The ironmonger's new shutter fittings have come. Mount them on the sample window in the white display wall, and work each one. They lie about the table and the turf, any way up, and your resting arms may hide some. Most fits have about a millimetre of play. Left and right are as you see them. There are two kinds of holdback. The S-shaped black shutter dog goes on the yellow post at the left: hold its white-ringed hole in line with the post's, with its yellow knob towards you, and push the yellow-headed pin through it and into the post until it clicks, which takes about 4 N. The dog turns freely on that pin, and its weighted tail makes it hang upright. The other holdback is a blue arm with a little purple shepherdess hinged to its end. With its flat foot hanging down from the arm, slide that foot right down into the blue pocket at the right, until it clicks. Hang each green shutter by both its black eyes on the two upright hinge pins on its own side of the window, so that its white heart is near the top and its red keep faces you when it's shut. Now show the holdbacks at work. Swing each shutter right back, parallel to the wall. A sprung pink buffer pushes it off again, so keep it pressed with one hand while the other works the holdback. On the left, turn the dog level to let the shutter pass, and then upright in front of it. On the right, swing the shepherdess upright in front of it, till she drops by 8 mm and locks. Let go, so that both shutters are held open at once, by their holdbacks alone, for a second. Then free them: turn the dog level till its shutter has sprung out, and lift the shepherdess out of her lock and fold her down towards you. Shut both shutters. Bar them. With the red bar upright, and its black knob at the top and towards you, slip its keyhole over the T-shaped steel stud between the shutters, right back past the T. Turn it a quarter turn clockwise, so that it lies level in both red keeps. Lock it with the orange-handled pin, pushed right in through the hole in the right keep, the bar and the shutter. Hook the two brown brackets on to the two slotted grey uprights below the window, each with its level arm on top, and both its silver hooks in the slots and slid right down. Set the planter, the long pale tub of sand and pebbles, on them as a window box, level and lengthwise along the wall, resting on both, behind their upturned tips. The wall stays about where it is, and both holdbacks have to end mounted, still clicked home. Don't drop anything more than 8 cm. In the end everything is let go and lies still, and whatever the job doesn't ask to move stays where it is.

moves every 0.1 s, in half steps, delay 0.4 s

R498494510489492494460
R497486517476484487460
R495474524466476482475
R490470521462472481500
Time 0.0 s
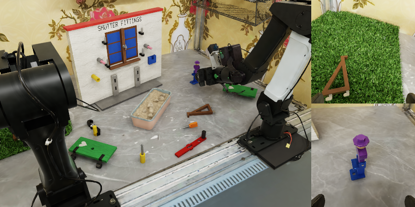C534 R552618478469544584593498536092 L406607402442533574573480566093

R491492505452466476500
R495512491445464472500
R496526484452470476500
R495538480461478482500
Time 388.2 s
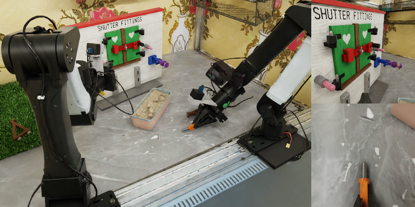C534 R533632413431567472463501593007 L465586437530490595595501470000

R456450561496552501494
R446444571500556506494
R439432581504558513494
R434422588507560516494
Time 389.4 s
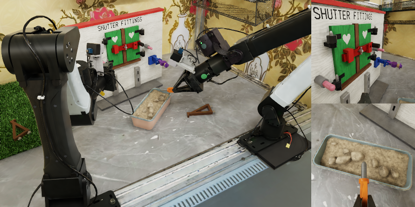C534 R515608433424564516519499598007 L465586437530490595595501470000

R446412591509564521494
R448414588509564521494
R454424580509556519494
R464436570508548517494
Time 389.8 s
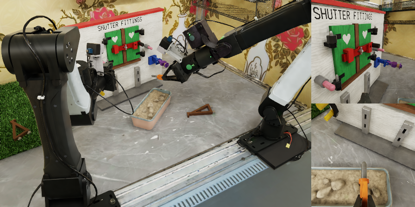C534 R506600443429561535543498590007 L465586437530490595595501470000

R473448559507540513494
R479456548507534513494
R481462541507526510494
R485466536507520510494
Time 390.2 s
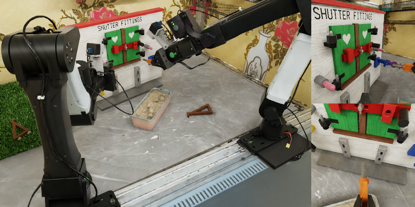C534 R496591455438555555566499575007 L465586437530490595595501470000

R486470535505516509494
R485470534505514509494
R485470534505512509494
R485470534507512510494
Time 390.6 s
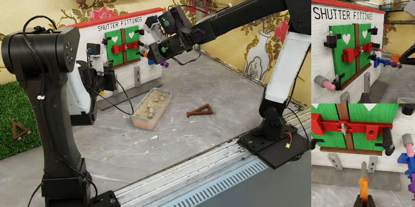C534 R494589459443554562573500568007 L465586437530490595595501470000

R488470534507512507494
R492470530507510507494
R492468527507510510494
R497470523507510510494
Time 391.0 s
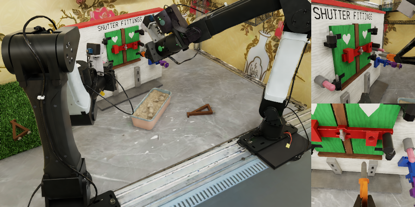C534 R492589461444554563574500567007 L465586437530490595595501470000

R497470523507510510494
R497470523507510510494
R497470523507510510494
R495470521507508510494
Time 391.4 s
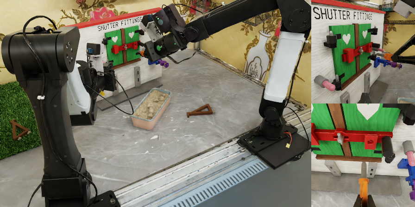C534 R491589462444554563575500566007 L465586437530490595595501470000

R497470523507508510494
R494470520507508510494
R494472517505508509494
R493472515505506509494
R493472515505506509494
R494476514507506507494
R494476514507506507494
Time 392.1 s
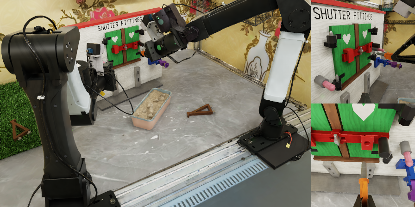C534 R492588463445554564576500565007 L465586437530490595595501470000

R494476514507506507494
R493476513507504507494
R493478513505504509494
R491478511504504507494
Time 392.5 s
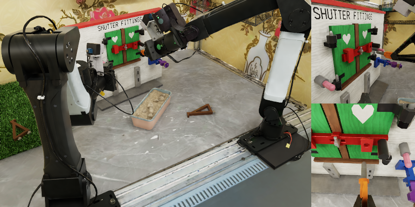C534 R491588463445553564576500565007 L465586437530490595595501470000

R493482510503504506494
R494482511504504504494
R496486510504504504494
R497488508504504504494
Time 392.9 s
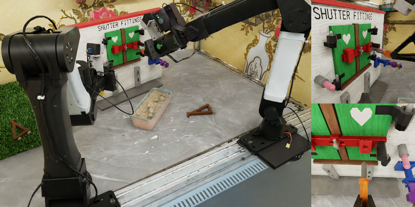C534 R491587463445553565576500564007 L465586437530490595595501470000

R497488508
R496488507
R496488507
R496488507
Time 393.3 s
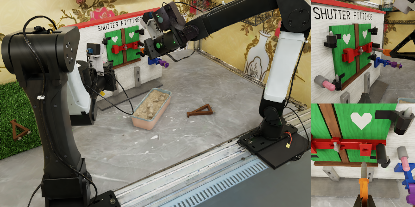C534 R491586464445552566577500564007 L465586437530490595595501470000

R496488507
R496488507
R497490506
R496492504
R497492503
R497494503
R499496501
R497496500
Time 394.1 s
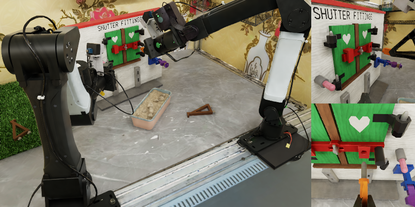C534 R491586464445550567577500563007 L465586437530490595595501470000

R499496501
hold
R497496500
R497496500
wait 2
R496496504494502497494
R493498507492504494494
R497502506490502493494
R506512500492502491494
R511520497493500493494
R511520497494500494494
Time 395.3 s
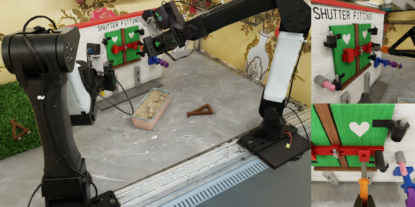C534 R489583465445550567578501563007 L465586437530490595595501470000

R510516499494500494494
R509516497496500496494
R507514499497500494494
R507514499497500494494
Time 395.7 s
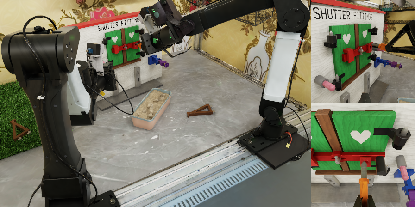C534 R489583466446551567579501562007 L465586437530490595595501470000

R507514499497500494494
R507514499496500496494
R507514499497500494494
R507514499497500494494
R507514499497500494494
R507512499497500494494
R507512499497500494494
R507512499
R504510499
R504508499
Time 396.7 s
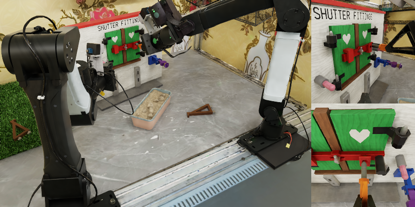C534 R489583466447552567579501562007 L465586437530490595595501470000

R504508499
R504508499
R504508499
R504508499
R504506499
R504508499
R504506499
R504506499
R504506499
R504506499
R504506499
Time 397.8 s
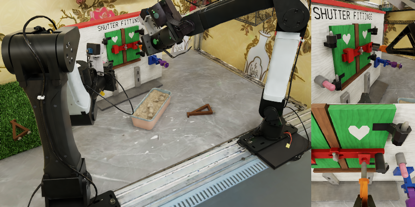C534 R489584466448553567579501562007 L465586437530490595595501470000

R504506499
R503506500
R503504500
R503504500
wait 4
R498502504
R496504510
R494504508
R494500506
R493492501
R493488501
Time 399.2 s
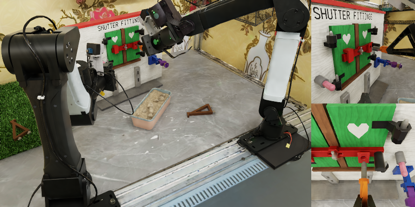C534 R490585466448554566579500561007 L465586437530490595595501470000

R493488501
R493488501
R493488501
R493488501
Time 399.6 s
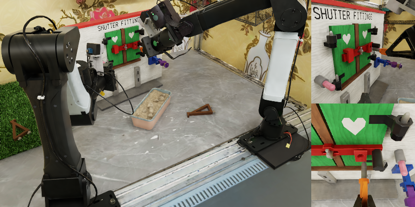C534 R490586467449555566579500561007 L465586437530490595595501470000

R494490500
R496496498
R496500498
hold
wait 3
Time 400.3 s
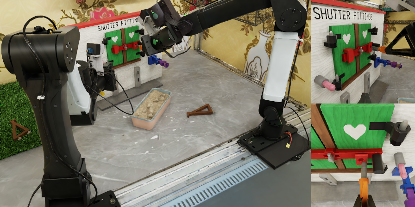C534 R489585467449554567579500561007 L465586437530490595595501470000

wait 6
R494498503
R490498507
R488498511
R493498507
R498498504
hold
